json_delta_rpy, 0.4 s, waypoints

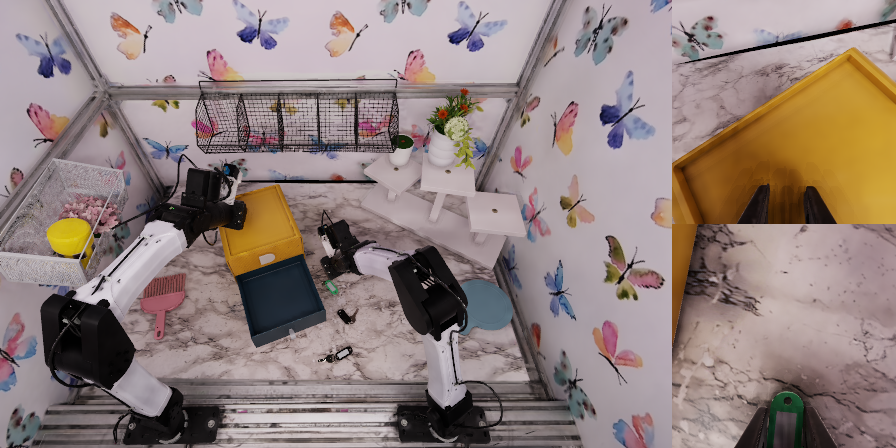R 417 -56 21, 44 26 -86, 51 -86 0, 22. L 451 186 237, 70 -18 -69, -25 -97 -1, 21. Camera -117 -62 893, 62 0 -78, 0 -100 0

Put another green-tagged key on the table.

{"right": {"position": {"x": 12.7, "y": 5.2, "z": -3.2}, "rotation": {"roll": 1.8, "pitch": -3.0, "yaw": -0.5}, "grip": 0.23}, "left": {"position": {"x": -13.5, "y": 4.8, "z": -26.1}, "rotation": {"roll": 1.3, "pitch": 5.2, "yaw": 0.1}, "grip": 0.23}}
